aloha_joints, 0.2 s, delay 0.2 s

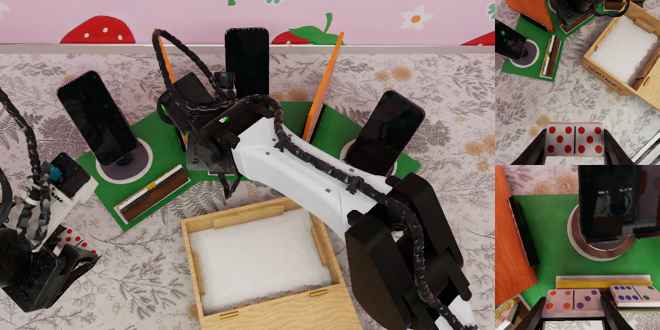R joints 43 145 127 -46 20 39, 472 50 57, 53 2 -84, -2 -100 -4, 53. L joints -12 59 58 -58 15 24, 233 211 214, 44 -37 -82, -64 -77 0, 53. Camera 6 7 759, 53 0 -85, 0 -100 0
[-0.214, 1.025, 1.008, -1.008, 0.267, 0.417, 0.56, 0.749, 2.529, 2.209, -0.797, 0.355, 0.682, 0.56]

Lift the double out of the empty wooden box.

[-0.214, 1.025, 1.008, -1.008, 0.267, 0.417, 0.44, 0.741, 2.554, 2.236, -0.832, 0.320, 0.656, 0.44]
